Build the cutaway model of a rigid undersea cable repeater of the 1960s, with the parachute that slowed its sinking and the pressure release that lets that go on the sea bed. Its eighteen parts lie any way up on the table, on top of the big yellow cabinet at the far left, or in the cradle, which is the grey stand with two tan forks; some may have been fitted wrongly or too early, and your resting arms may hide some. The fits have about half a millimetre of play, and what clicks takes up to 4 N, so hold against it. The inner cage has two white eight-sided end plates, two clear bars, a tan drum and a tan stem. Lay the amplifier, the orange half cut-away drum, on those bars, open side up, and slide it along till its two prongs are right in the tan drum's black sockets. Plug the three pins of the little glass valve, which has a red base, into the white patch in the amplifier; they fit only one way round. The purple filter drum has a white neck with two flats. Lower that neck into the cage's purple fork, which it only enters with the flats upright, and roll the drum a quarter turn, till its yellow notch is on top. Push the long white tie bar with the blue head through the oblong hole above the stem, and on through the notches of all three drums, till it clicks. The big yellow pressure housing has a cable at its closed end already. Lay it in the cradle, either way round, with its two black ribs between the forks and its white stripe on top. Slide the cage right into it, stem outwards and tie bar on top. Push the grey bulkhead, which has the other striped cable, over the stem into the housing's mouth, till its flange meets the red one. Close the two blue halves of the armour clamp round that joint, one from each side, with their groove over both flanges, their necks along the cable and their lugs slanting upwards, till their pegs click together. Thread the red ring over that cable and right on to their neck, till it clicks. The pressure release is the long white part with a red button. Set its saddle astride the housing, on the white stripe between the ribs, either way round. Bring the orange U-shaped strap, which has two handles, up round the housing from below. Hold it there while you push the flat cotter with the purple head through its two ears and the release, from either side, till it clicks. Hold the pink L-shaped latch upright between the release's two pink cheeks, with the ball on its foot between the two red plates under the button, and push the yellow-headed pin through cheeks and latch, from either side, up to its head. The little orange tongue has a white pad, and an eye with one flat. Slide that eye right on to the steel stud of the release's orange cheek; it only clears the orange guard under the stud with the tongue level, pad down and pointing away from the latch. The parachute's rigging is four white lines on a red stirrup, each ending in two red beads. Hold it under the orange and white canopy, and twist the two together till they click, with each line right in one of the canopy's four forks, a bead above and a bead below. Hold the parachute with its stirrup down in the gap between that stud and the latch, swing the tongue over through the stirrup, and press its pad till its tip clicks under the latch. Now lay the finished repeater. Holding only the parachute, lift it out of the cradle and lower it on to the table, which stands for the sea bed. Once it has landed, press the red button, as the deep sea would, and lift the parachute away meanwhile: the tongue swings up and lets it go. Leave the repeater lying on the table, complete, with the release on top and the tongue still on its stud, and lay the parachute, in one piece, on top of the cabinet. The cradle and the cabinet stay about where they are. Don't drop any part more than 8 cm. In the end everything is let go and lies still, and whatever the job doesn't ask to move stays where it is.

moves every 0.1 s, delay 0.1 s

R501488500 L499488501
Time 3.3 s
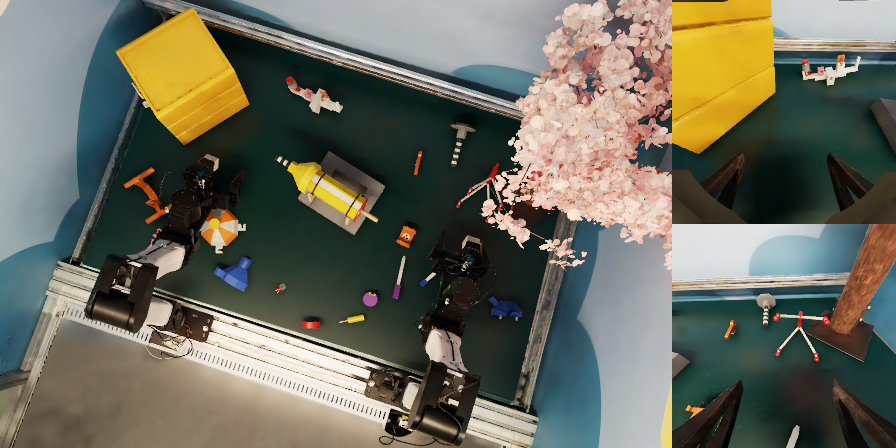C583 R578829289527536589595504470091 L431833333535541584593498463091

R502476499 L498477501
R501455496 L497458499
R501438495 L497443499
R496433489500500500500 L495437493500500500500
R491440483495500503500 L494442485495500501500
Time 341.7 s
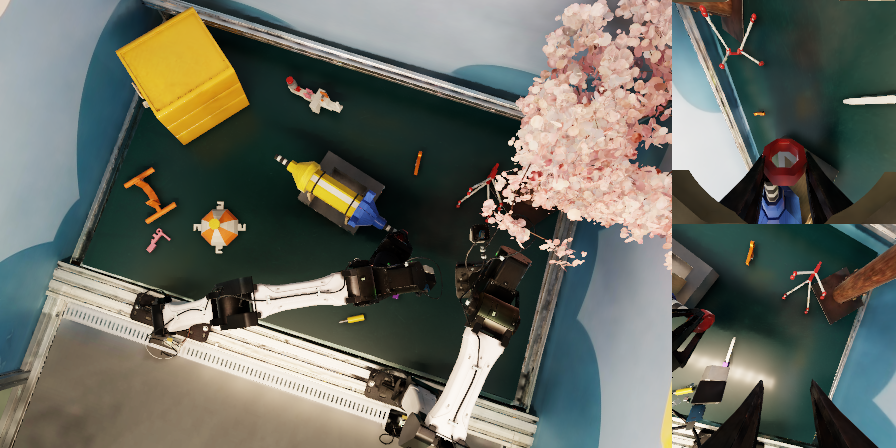C583 R577798271509591540599488505048 L538824288535571561458570443041

L501485501501500496490
L500485501501500496490
L500485501501500497490
L500485501
L501488501
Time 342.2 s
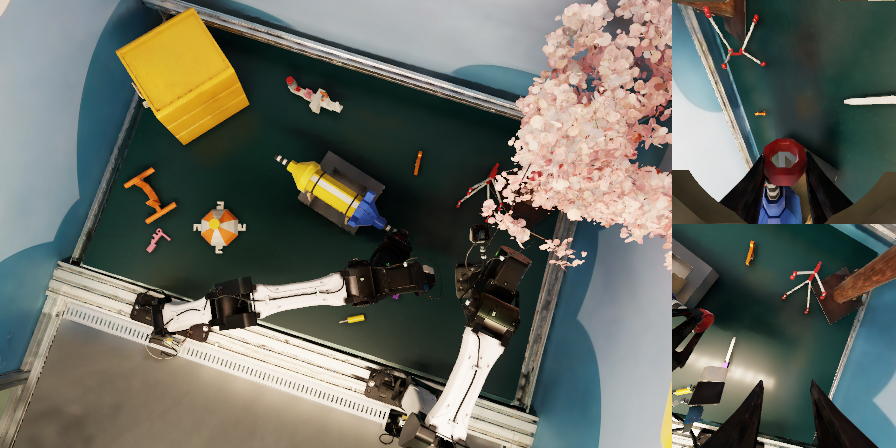C583 R577798271509591540599488505048 L538823288536570561459571443041

L501493501
L501497501
hold
hold
hold
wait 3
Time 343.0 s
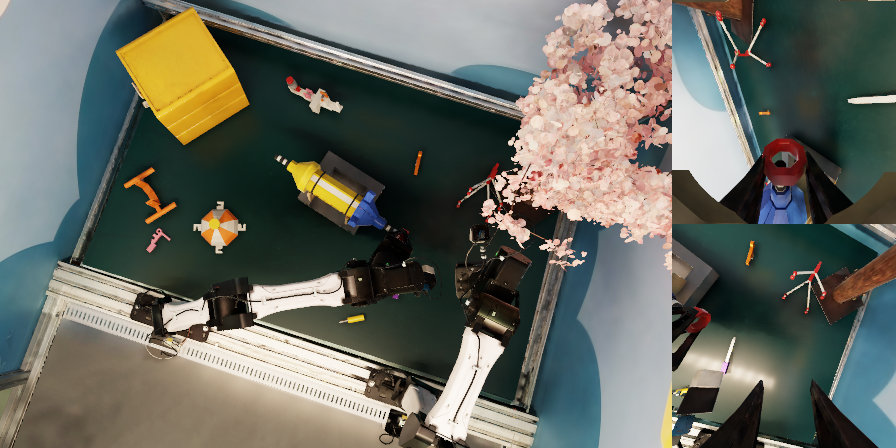C583 R577798271509591540599488505048 L538820288538569562460572443041

hold
hold
L499502501
L499503501
L499501501
L500500502
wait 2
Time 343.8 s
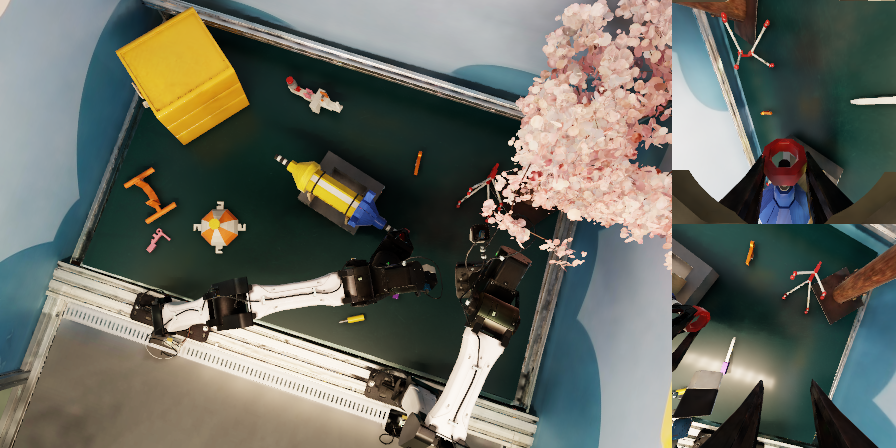C583 R577798271509591540599488505048 L538819288538569562461573443042

L498505500
L497507499
L498507499
L498506499
L499506500
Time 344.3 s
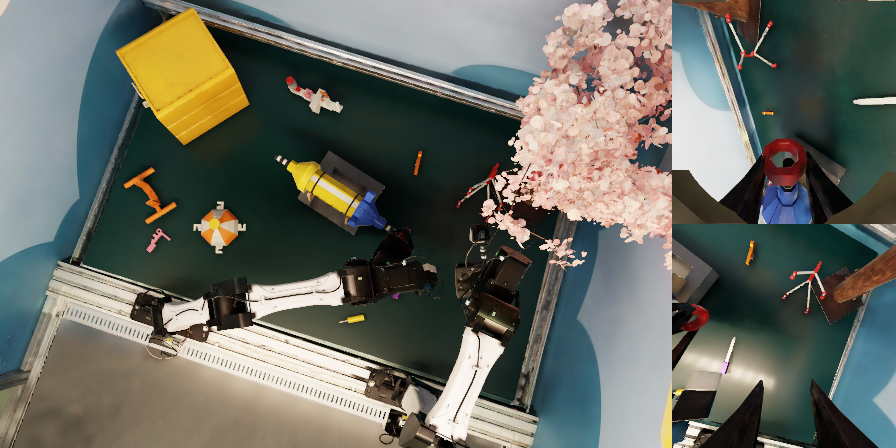C583 R577798271509591540599488505048 L539818289539568562462573443042

L499506500
L499505500
L499505500
L499505500
L500505500
L499505500
L499505500
L499505500
L500504500
L500503500
L500503500
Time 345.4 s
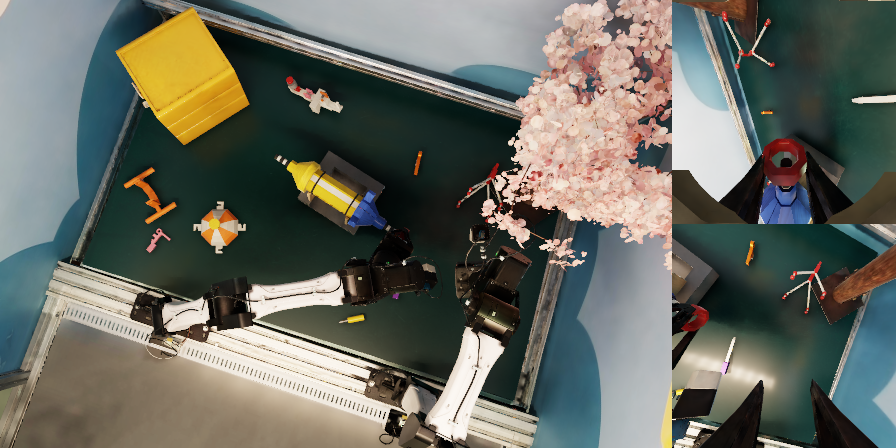C583 R577798271509591540599488505048 L538818289538569562461573443042

L500502500
L500502500
hold
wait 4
L495501503
L490503506
